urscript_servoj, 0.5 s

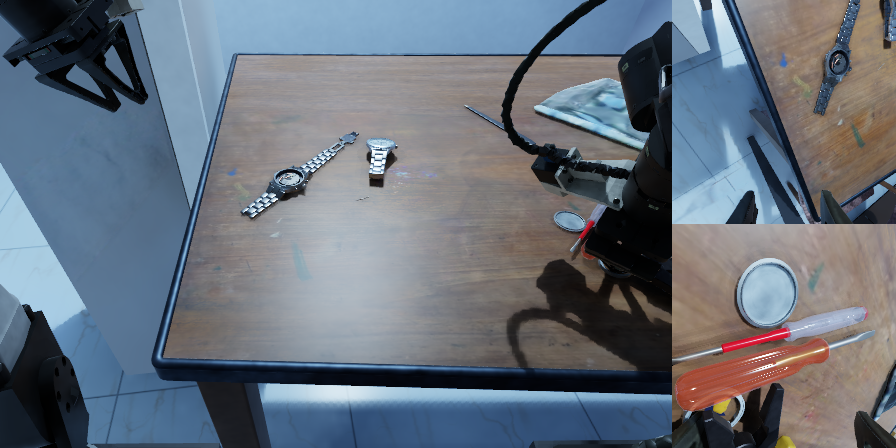R joints -2 70 28 -21 20 -55, 252 -298 38, 40 -36 -84, 63 -56 54, 87. L joints 17 103 89 -76 26 32, 339 256 151, 13 -41 -90, -28 -89 37, 39. Camera -107 37 377, 74 -1 -67, -1 -100 1
servoj([-0.0409, 1.2301, 0.4802, -0.3626, 0.3530, -0.9673]) # right
rq_move(16) # right
servoj([0.2951, 1.7912, 1.5507, -1.3221, 0.4499, 0.5511]) # left
rq_move(148) # left

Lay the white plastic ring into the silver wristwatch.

servoj([-0.0048, 1.2017, 0.4646, -0.3898, 0.3681, -0.9341]) # right
rq_move(15) # right
rq_move(147) # left
